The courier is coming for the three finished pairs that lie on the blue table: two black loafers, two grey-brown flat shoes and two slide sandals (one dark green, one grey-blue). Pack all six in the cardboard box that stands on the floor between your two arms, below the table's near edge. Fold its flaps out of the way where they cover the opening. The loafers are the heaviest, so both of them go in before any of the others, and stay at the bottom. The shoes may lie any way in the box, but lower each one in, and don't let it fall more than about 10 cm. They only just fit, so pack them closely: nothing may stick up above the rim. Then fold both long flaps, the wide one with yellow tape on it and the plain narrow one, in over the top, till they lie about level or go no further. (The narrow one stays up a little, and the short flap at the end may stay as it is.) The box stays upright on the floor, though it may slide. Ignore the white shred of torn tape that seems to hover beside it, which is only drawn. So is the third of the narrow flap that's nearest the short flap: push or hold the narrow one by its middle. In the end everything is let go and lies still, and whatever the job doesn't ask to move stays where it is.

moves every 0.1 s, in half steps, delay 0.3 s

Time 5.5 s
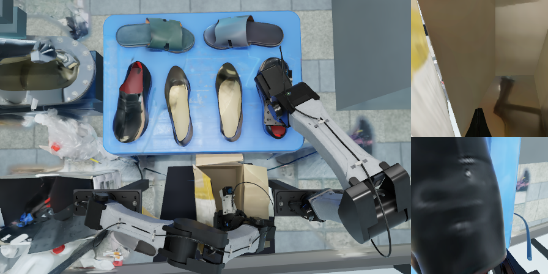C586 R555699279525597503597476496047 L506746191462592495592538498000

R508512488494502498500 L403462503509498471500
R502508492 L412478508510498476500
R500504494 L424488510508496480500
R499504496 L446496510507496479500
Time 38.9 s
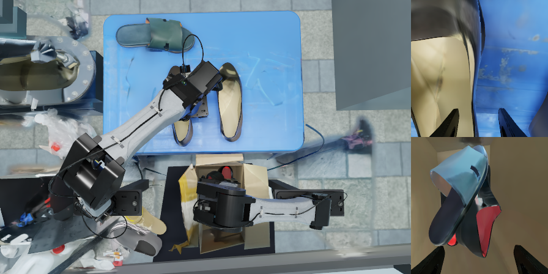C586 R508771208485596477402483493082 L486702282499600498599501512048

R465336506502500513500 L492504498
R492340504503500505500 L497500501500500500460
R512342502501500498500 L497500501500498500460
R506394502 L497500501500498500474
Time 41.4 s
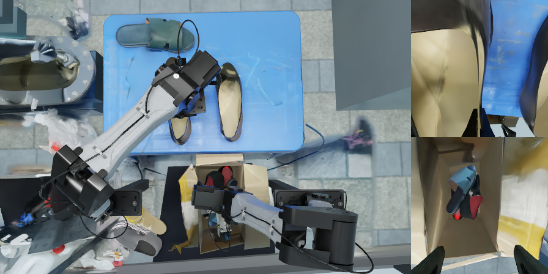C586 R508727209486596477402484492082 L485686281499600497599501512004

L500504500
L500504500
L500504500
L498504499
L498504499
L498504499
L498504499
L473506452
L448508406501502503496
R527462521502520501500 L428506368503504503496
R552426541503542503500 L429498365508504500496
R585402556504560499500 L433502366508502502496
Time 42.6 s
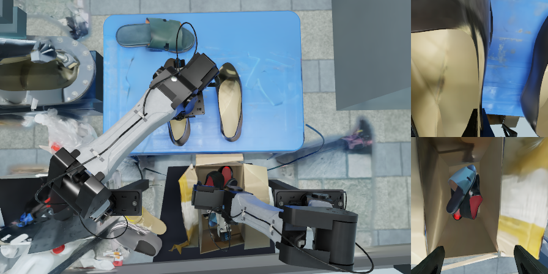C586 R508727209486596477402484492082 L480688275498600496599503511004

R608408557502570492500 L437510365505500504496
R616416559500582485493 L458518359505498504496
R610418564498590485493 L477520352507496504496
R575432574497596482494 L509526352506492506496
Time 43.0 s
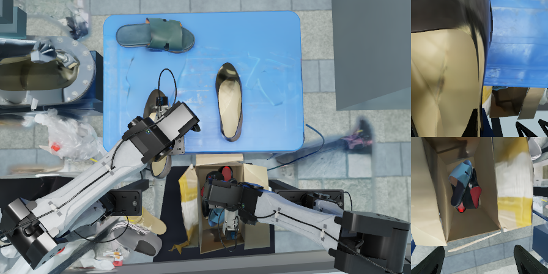C586 R518709217479596483403482516082 L470686251498600500600502505004

R536438585495600484500 L530532358506486506496
R506448588494602486495 L556546375506480508496
R503462583490602484500 L576558390506478508496
R501478578486604483495 L593560405508478509496
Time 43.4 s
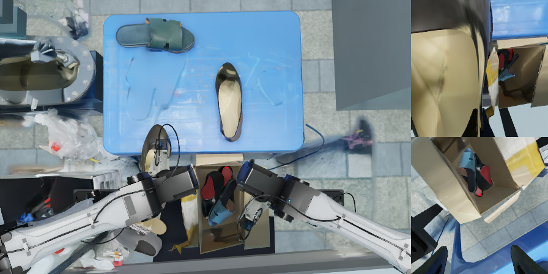C586 R533695229481598492421490561074 L472688224499600504600501495004

R497482577486606483500 L607546414509480505496
R491486577486608485495 L613550428510482503496
R484488577485608487500 L611560439510486503496
R478494577483610488495 L597592453507490504496
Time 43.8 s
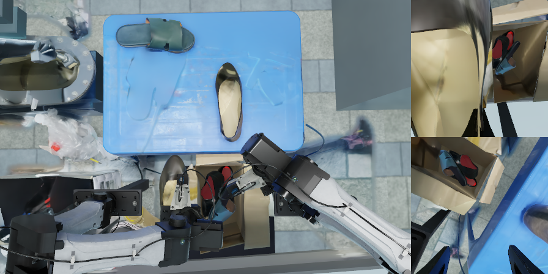C586 R532688243485599497462497592068 L486697206494600506600506497004

R474496576482610490500 L585620462507492504496
R466502575481612494494 L566640470506494506496
R460506573480612496495 L555648473506496506496
R456510574480614498494 L535648482505496506496
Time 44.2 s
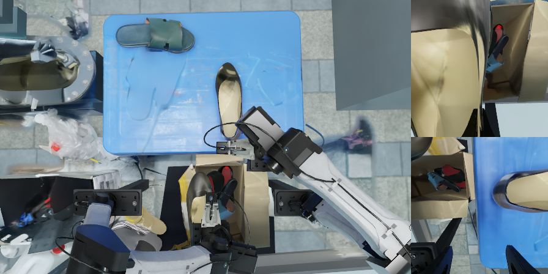C586 R528684256488599498514504599062 L505710196494599509600506500004

R452510573477614499500 L523650488505496504496
R448512572477614501494 L498646499505496504496
R444516571476614503500 L483642507505498506496
R442518570476614503500 L474632511505496506496
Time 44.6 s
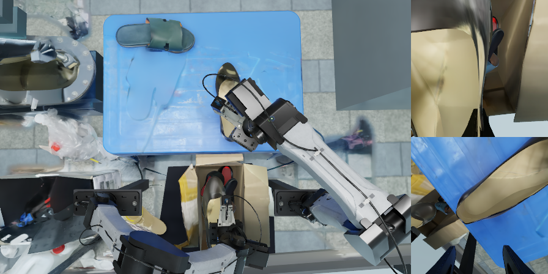C586 R521683270487599499563509577055 L514734192494599509600506501004

R444518571474614502500 L466630515504496508496
R463518545481584500500 L459624523504494508496
R481520519485552500500 L455620530502494507496
R493520502488526498500 L457612531502492507496
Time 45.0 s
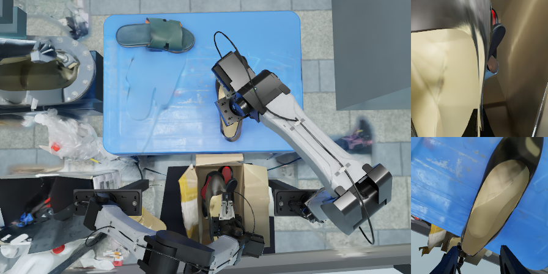C586 R512682283484599499593516532051 L515755191496600509600504502004

R494520500492514498500 L456606532502492507496
R496522501492508498500 L465596531502492507496
R496524499492506498500 L482584524499494502496
R496520499494504498500 L491554516
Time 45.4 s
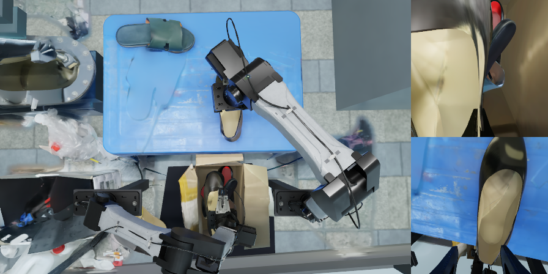C586 R510682286483598499598518512051 L512771194497600509600503503004

R498512499 L489532513
R497504501 L484520510
L482520509
L480520510
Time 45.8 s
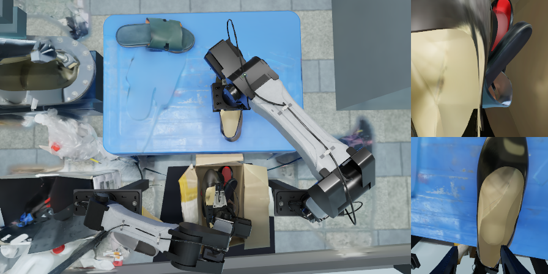C586 R510685286484599496598517509051 L511779195498600509600502505004

L478520510501496504496
L480518510
L485510508
L488506505
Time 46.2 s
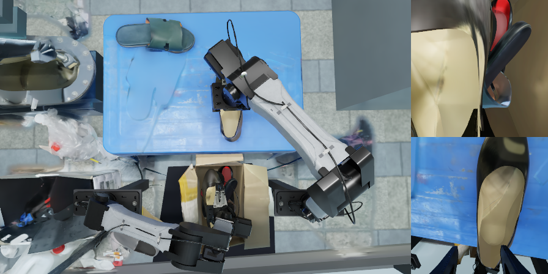C586 R510685286484599496598517509051 L511780196498600509600502505004

L491502501
L491502501
L491502501
L494502500
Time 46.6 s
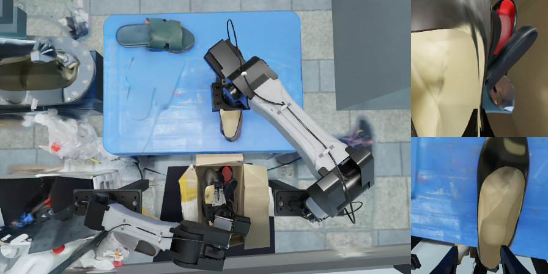C586 R510685286484599496598517509051 L511781196497600509600502506004

hold
hold
hold
R504534489497500497500 L498500499500500500524
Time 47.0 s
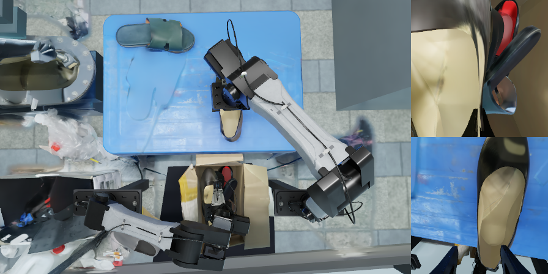C586 R510685286484599496598517509051 L510782197497600509600503506004

R509568478494500494500 L499500497500500500524
R509600471492502491500 L501500498500500500516
R506614473490502491500
R496592486494502494500 L513484493501502498500
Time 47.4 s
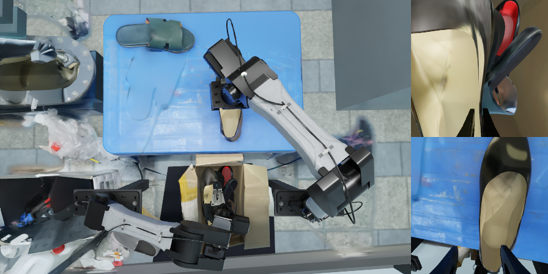C586 R509687288482598499598518509051 L509782197496600509600503507027

R490568491495502496500 L522470490499502496500
R493538487 L534440484500504494500
R502524482495500496500 L543410478500506494500
R507516477495500494500 L557378472499506489500
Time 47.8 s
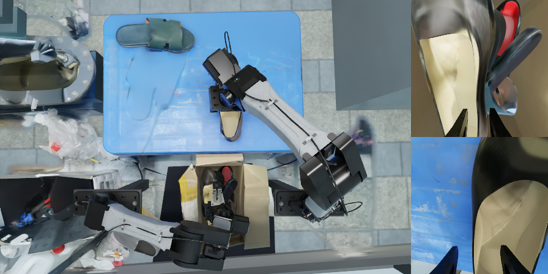C586 R507702289482598498598518507051 L509782197496600509600503507027

R507516477495498494500 L564366463498508487500
R507516477495498494500 L556354463499508489500
R507516477495498494500 L546350466500506492500
R504512480 L539342475499504489500
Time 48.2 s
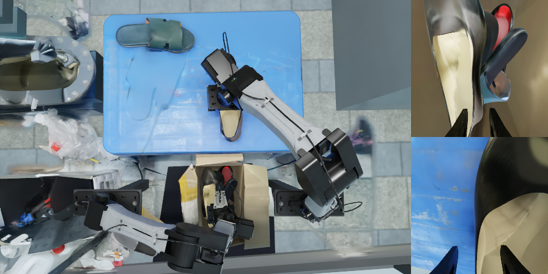C586 R507702289481598499598519507051 L513769195496600509600503506027

R503506490 L542334480498504485500
R503502497498500499460 L519330491499504489500
R503500499500502500460 L491332501503502499500
R502500501500502500471 L489384501
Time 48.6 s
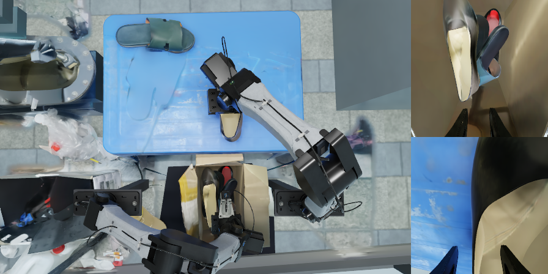C586 R507704287483599496598517508051 L515750192495599509600505504027

R502498501500500500488 L503436497500504494500
R502498501500500500492 L506474495500504494500
R502498501500500500493 L501482496
R499498502500500500493 L503480497
